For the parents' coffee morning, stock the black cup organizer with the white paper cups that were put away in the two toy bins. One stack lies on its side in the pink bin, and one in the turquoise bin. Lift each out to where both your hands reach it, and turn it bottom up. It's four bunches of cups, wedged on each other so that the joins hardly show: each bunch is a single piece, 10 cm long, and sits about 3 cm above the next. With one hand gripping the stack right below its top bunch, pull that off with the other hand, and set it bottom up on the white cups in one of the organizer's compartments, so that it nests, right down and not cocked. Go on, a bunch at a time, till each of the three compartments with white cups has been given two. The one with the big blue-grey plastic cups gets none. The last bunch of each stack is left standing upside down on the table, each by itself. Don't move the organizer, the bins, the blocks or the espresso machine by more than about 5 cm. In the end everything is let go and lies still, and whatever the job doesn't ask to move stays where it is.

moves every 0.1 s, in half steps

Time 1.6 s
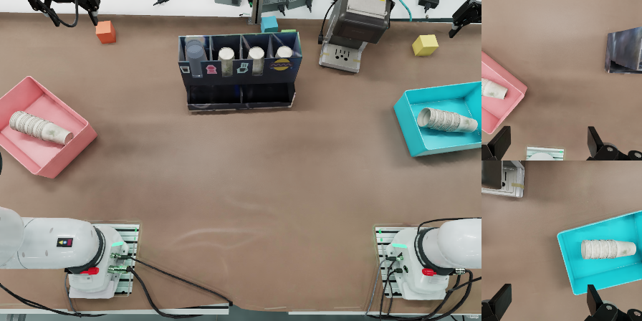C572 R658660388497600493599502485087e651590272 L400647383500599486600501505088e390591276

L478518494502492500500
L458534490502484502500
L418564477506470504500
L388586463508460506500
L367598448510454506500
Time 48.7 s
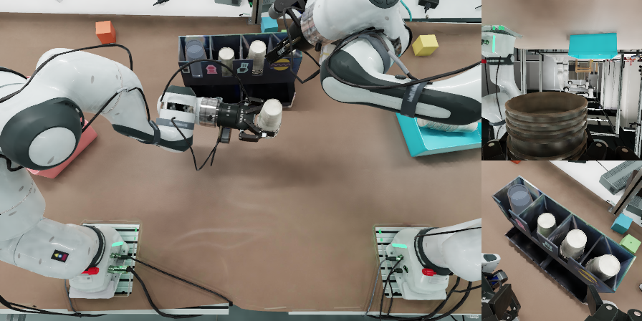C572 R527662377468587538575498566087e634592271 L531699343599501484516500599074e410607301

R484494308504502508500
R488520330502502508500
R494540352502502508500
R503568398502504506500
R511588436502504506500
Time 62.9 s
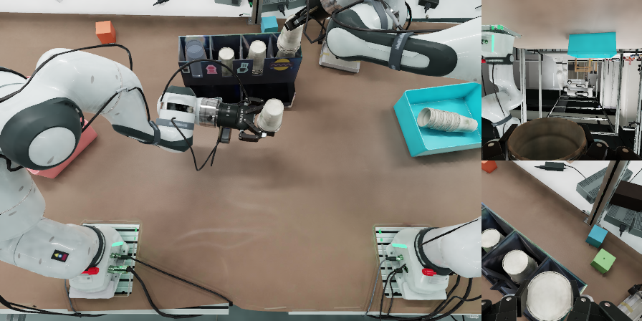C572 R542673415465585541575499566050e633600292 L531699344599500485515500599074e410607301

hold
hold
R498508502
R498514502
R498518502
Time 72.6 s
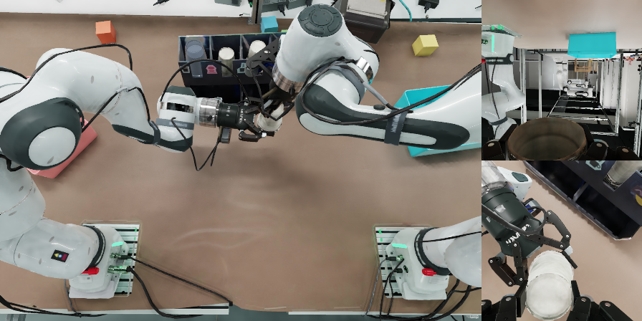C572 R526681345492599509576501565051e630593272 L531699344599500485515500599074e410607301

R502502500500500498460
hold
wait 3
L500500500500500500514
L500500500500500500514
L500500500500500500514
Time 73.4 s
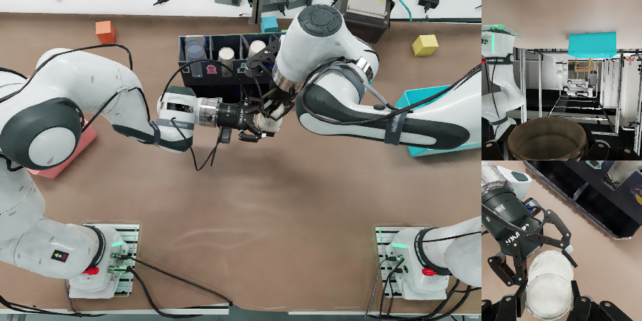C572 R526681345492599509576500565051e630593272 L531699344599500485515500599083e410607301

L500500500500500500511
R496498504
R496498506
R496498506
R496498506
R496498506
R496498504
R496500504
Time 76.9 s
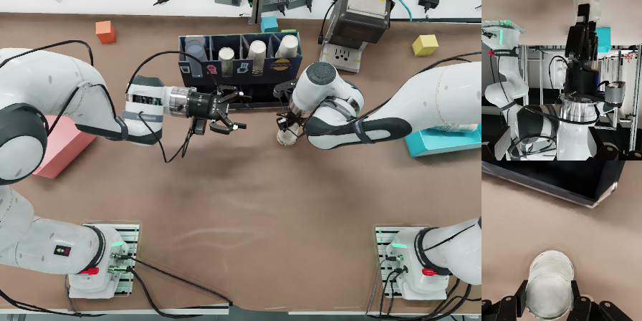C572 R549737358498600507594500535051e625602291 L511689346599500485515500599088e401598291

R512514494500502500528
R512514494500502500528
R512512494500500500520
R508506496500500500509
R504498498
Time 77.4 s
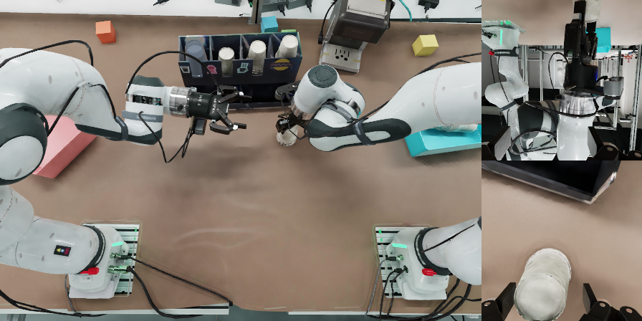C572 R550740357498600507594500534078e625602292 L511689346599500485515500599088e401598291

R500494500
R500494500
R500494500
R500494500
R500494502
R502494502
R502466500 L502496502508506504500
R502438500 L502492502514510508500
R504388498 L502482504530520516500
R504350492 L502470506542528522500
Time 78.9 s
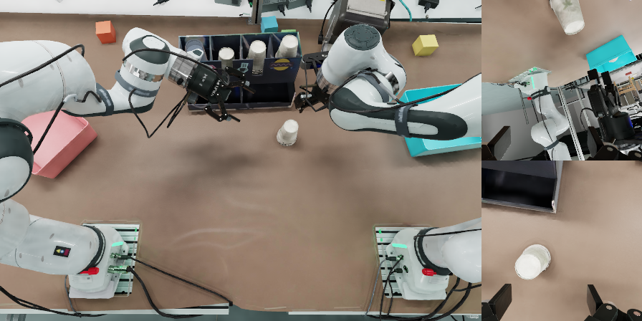C572 R565706360498600509599500514087e636591270 L510682346585537463549467581088e401595283

R688500480488570508500 L514466504558540531500
R688504478488572508500 L514466506558540531500
R682500476490572510500 L514466506558540531500
R676496478492572510500 L514466506558540531500
R674492478492574510500 L514466506556540531500
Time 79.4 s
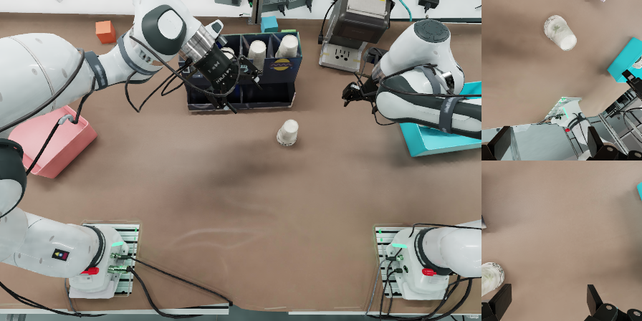C572 R602707360498600505595503469087e645588257 L509676347563569464575456549088e402593277

R672492482492574510500 L514466506556542531500
R670494486492574510500 L512466508556542531500
R668496494492574510500 L512466508556542531500
R666498500492574512500 L512466508556542531500
R664500506490572512500 L510466506554542531500
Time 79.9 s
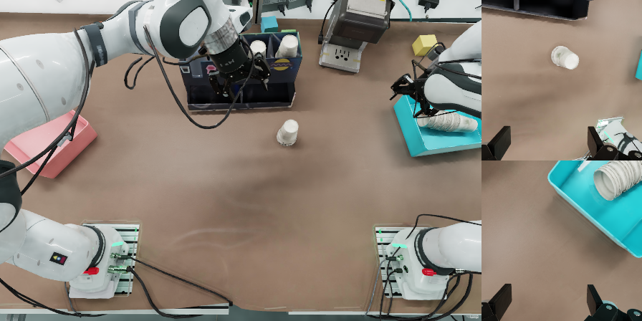C572 R637706360497600503570504429087e649588250 L509669348538591482592463510088e403592272

R662502512490572512500 L510466504554542531500
R660502520492572512500 L506468504554540531500
R660504530492574512500 L504470502554540531500
R660506540490574512500 L500472500556542533500
R661512548488572512500 L498472498556542533500
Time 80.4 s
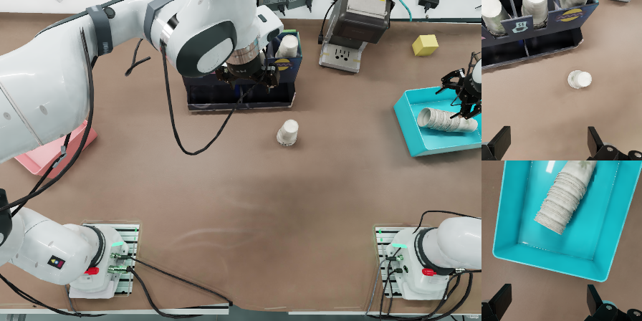C572 R671705362495600504530505405087e652588254 L509662349516598512596487475088e403591266

R657526552488574512500 L490462490552546517500
R653540556488576514500 L480456482548552501500
R623582551490560512500 L458452474544558490500
R597618545492542512500 L436452467544558486500
R556630539494524508500 L432460461534550484500
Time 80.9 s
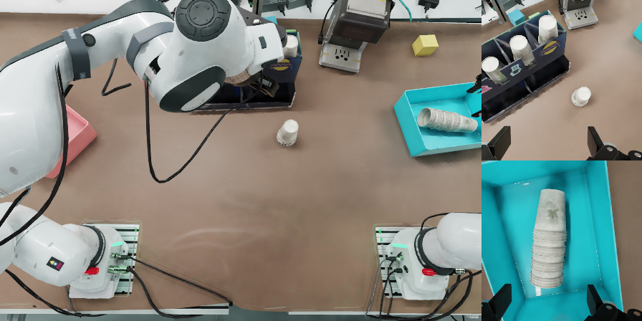C572 R697715367492600502491501400087e658590270 L508652347526590536583499444088e396589252

R528628532496512506500 L436468459526542484500
R508586526498506506500 L456486468514528490500
R500546524500502506500 L476500476506518494500
R496514522502500506500 L494508484498512498500
R494500522504500506500 L506510490496510498500
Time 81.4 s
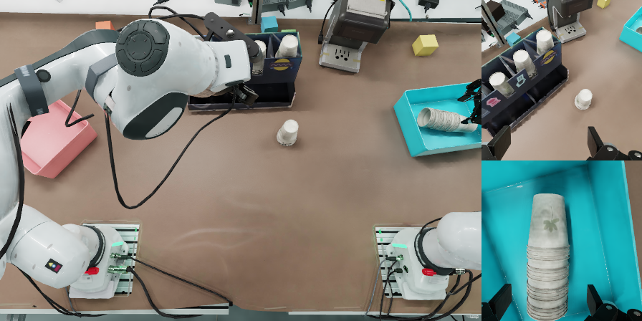C572 R700729368492600500487499401087e661594281 L500648344534584542576503435088e387590238

R494500520504500506500 L510508494494510498500
R492502516502500506500 L510508494494508498500
R494504512502498506500 L508506496494506498500
R498506508 L508506498496504498500
R502508502 L508506500
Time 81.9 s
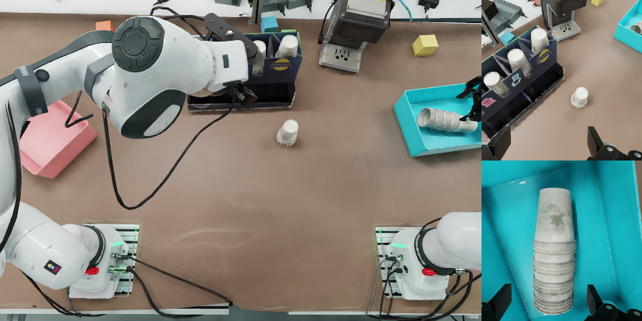C572 R699728371490599502487501401087e661594282 L501649343536585540574500432088e386590239

R504506500 L506504500
R502504498 L506502502
hold
L502496502
L502496500
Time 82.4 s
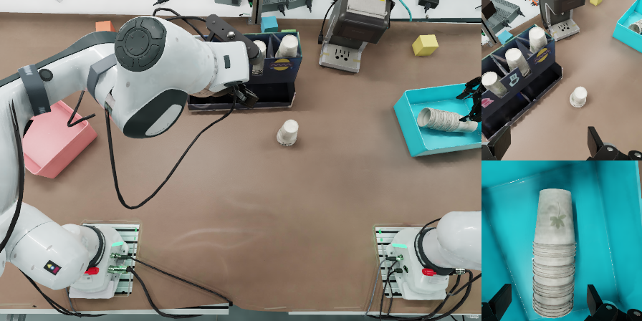C572 R700729371489599501488500401087e662595283 L501650343536585539573500432088e386590240

L500496500
L500496500
L500496500
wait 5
R500522498
R500548498500502500500
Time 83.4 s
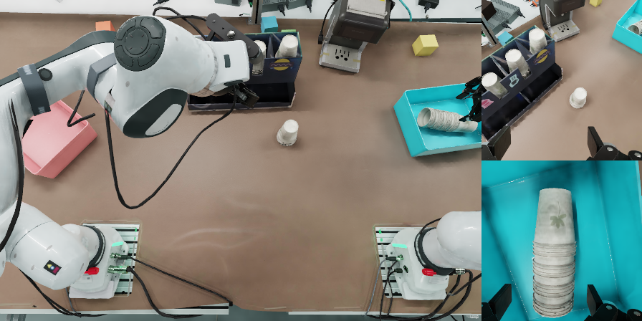C572 R699729371488599501487500401087e662595283 L502649343537584539573500432088e386590240

R498570500
R500590500
R498598502
R496598502
R498586502
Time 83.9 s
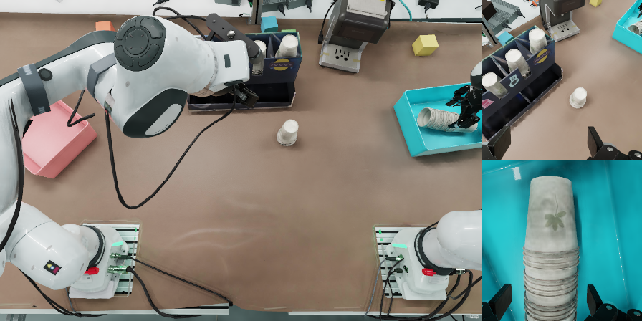C572 R698743371488599500486499401087e664599291 L502649343537584539573500432088e386590240

R498574502
R500560502
R500552504
R502536504
R504524504
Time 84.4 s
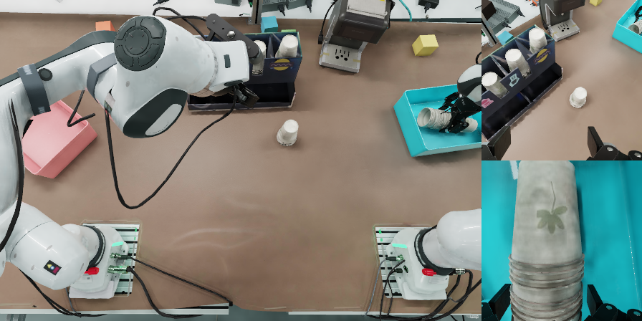C572 R697752370488599500486498401087e665603297 L501649343536585539573500432088e386590240

R506514504
R506508506
R506508504
R502506502
R502506500
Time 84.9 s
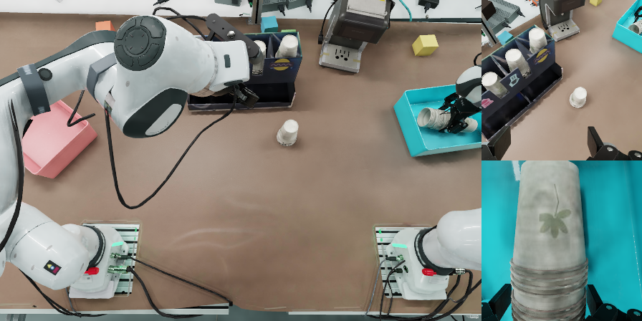C572 R698753371489599501487500401087e665603298 L501649343536585539573500432088e386590240

hold
hold
hold
hold
hold
R500498500500500502460
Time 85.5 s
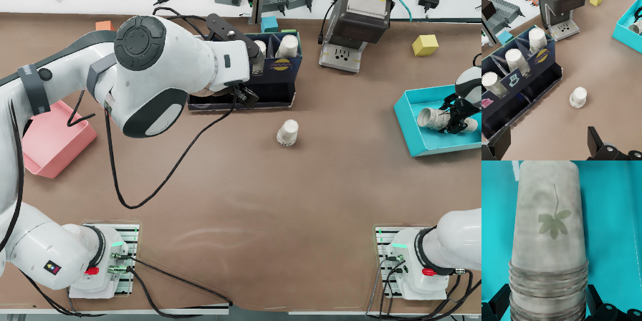C572 R698754371489599501487500401087e665604298 L501649343536585539573500432088e386590240

R500498500500500502460
R500498500500500500460
R498498500500500500460
R498498500500500500460
R498498500500500500460
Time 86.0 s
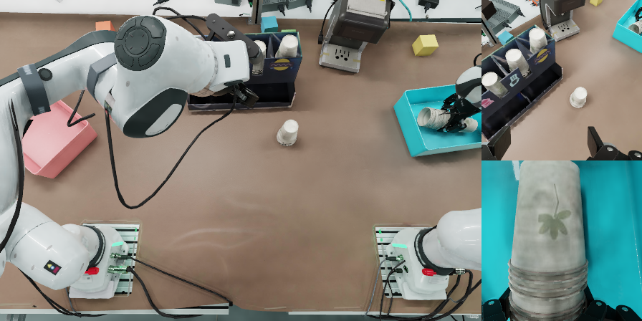C572 R698753371489599501487500401074e665603297 L501649343536585539573500432088e387590240

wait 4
R498472500
R498444500
R498394498
R500352496
R494326490500480504490
R488318484500460510490
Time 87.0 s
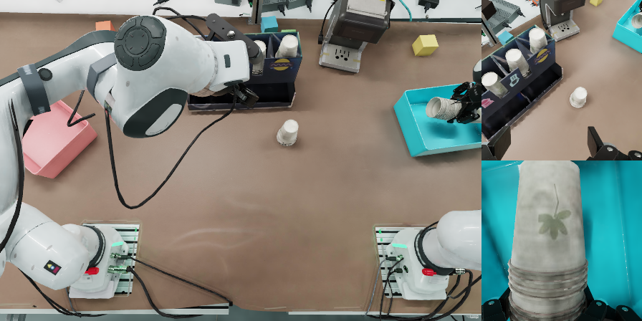C572 R696735373485599502492501400074e663597288 L501649343536585539573500432088e387590240

R474332478502440514490
R470350476502430514490
R462376476502426514490
R452392475502426516490
R434410477512430518490
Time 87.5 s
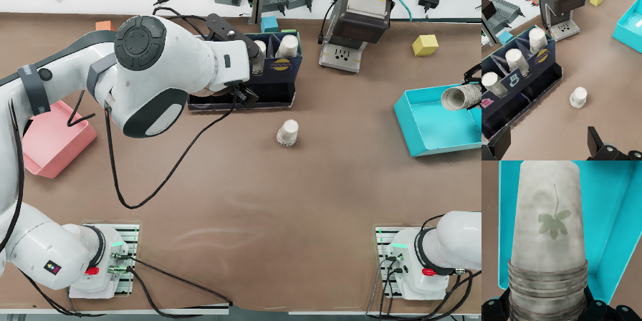C572 R688710371474596497531506405074e659592275 L501649343536585539573500432088e387590240

R418420481522434522490
R394436481530438526490
R376446475534440530490
R356462464536440530490
R344476458538442532490
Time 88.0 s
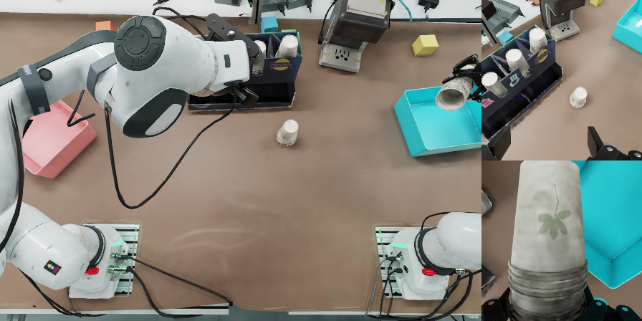C572 R669698370458591500564530430074e656590267 L501649343536585539573500432088e387590240

R336484456538442532490
R335490454538442530490
R336490456538442530490
R336490458538442530490
R338490460538444532490
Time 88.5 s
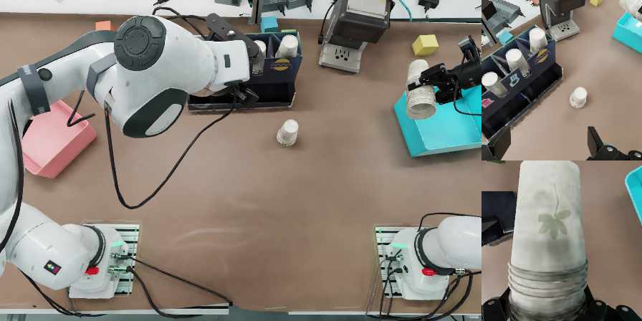C572 R638696365438579501575559470074e653588260 L501649343536585539573500432088e386590240

R338490460536444532490
R340490460536442532490
R340492462536442532490
R340496466536442532490
R342502470536442532490
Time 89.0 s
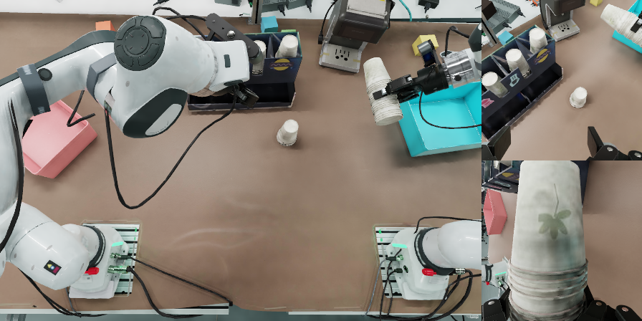C572 R603693359423563492561577519074e650589262 L501649343536585539573500432088e386590240

R342506472534440532490
R342508476534440532490
R340506484536444534490
R340506490540450536490
R340508492546462541490
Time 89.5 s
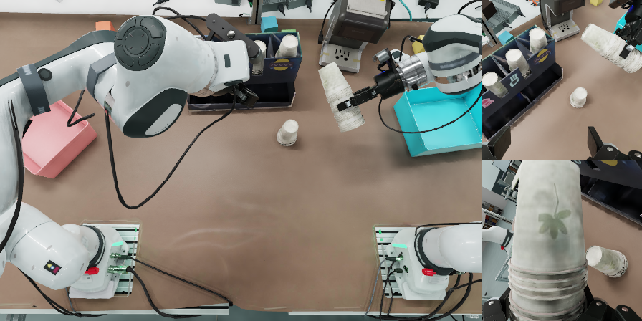C572 R572693353416549477529576558074e646590271 L501649343536585539573500432088e386590240

R340510490550472543490
R342512490553478545490
R344516488553482545490
R344516490555482545490
R342520492555484545490
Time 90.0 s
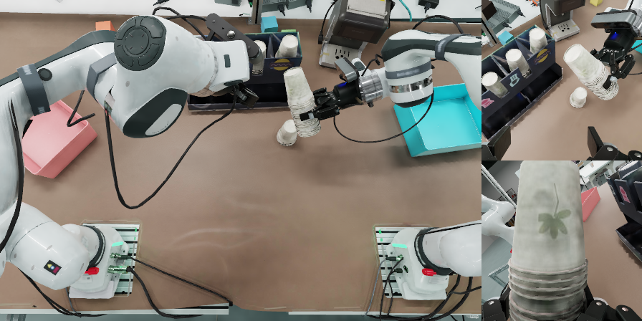C572 R541693349407528479497554584074e639594281 L501649343536585539573500432088e386590240

R340522496555484545490
R338526496553484545490
R338526498553482545490
R338526496551482547490
R360522500544484540490
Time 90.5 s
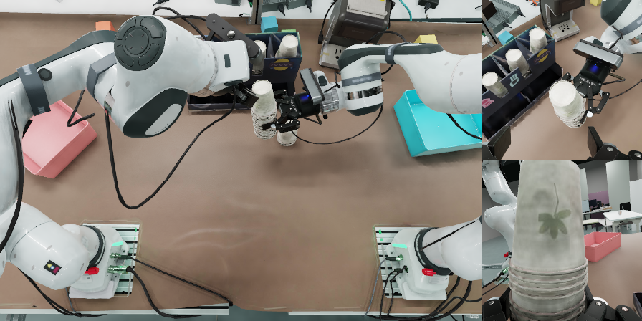C572 R512695346403509475477515596074e630603295 L501649343536585539573500432088e387590240

R382522503536488534490
R426516507520492522490 L512522512
R460510508510496512490 L524542524
R482504506502498506490 L536570538
R492500502 L547590553
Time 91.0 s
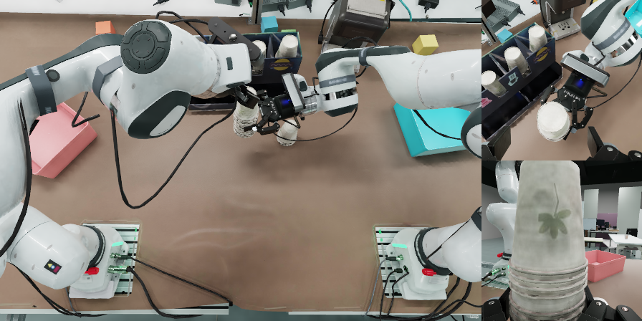C572 R501698347404500472472500596074e624612304 L503653344536585539574500432088e388589241

R496498498 L545594551
R496500496 L538588542
R496502496 L528578530
R498504498 L520568520
R498506498 L512546514
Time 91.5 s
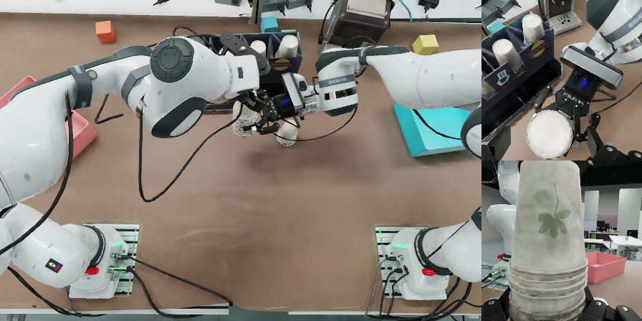C572 R501697346404500472472499596074e624612304 L507667349536585537574498433088e394589250

R498506500 L510528512
R500504500 L508514510
L508508512506502502500
L508508510506502502500
L508508512
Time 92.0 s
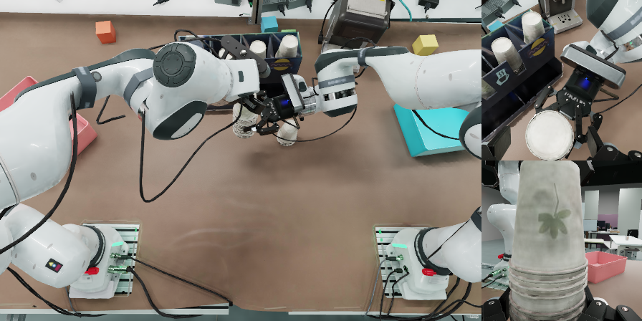C572 R500698346404500472472500596074e623612304 L507669349536585538574499432088e395589250

L508508510
L508508506
L506506504
L504502502
hold
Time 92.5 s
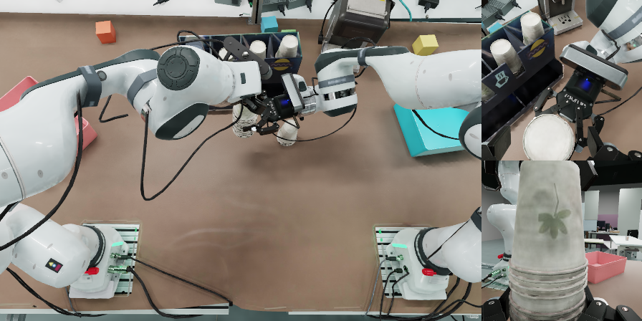C572 R500698346404500472472500596074e623612304 L508671350536585539573500432088e396589252

L500496500
L500496500
L500496500
L500496500
L500496500
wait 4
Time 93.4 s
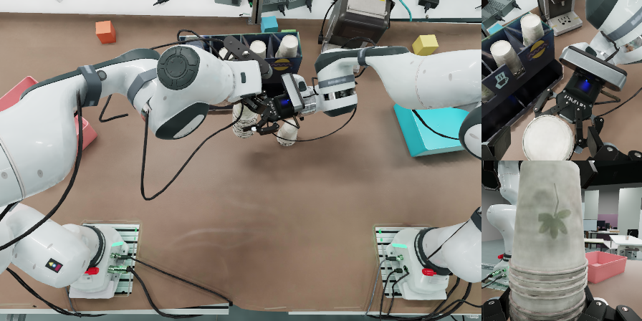C572 R500698346404500472472500596074e623612304 L508671350536585539573500432088e396589252

L498500500500500500460
L498500500500500500460
L498500500500500500460
L498500500500500500460
L498500500500500500460
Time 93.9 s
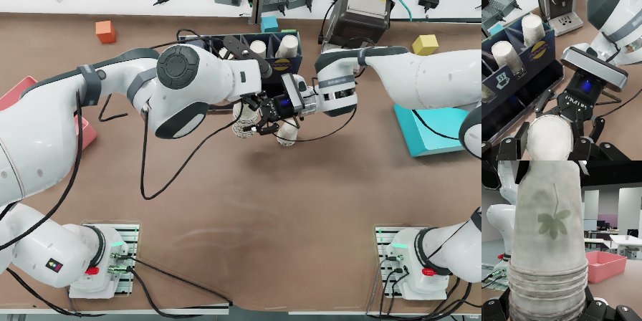C572 R500698346404500472472501596074e623612304 L508670351536585539573501432051e396589252

L500502496498500500460
L500502496498500500460
L500502496498500500460
L500502496
L500502496
L500502496
L500502496
L500484496
L500464496
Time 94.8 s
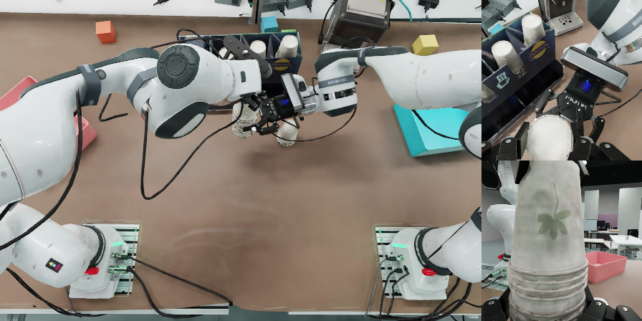C572 R500698346404499472472500596074e623612304 L508670351536585539573501432051e396589252

L502428498
L502392500
R504510502 L504356502
R504514502 L504332502504502496490
R502510496 L492358536
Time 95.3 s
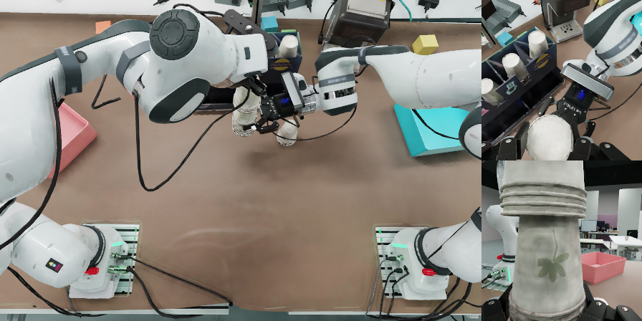C572 R500697347404500472472500596074e623612304 L509651351534585540575501434051e394589250

R500506494 L483390572
R500502494 L473456622498506498490
R500500496 L468506658496506500490
R498498496 L470544682494506500490
R498498498 L476558690494506500490
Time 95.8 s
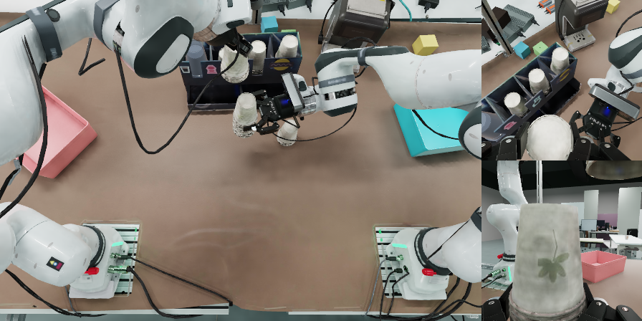C572 R501698347404500472472501596074e623612304 L500645371533586539575501434051e396589258

L482558692496506500490
L484550692498506498490
L486552684
L484554678500506496490
L492570642504504494490
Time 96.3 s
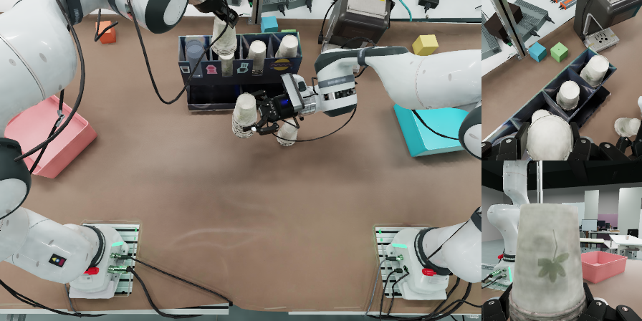C572 R500698346404500472472501596074e623612304 L493655400532588536575501433051e403593278

L499580610508504490490
L507586570510504488490
L508586540512506488490
L504558520510504492490
L498530508508504496490
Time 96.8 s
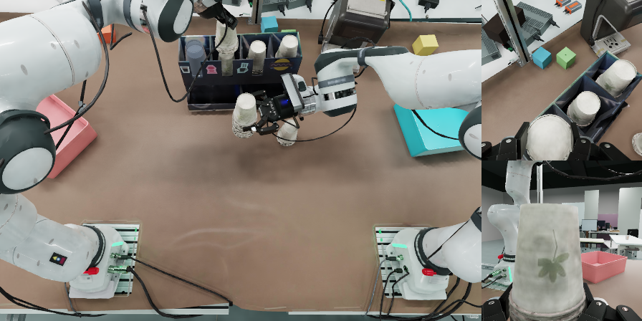C572 R500698346404500472472501596074e623612304 L493672413536585539574499433051e406598289

L496506504506504498490
L498496504506504498490
L498494504504504498490
L498494504504504498490
L496496502
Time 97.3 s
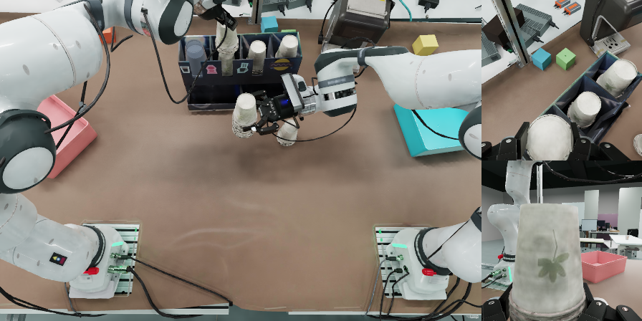C572 R500698346404500472472501596074e623612304 L493672414537584540573500432051e406599289

L494498502
L494502498
L496502496
L498502496
L500500496
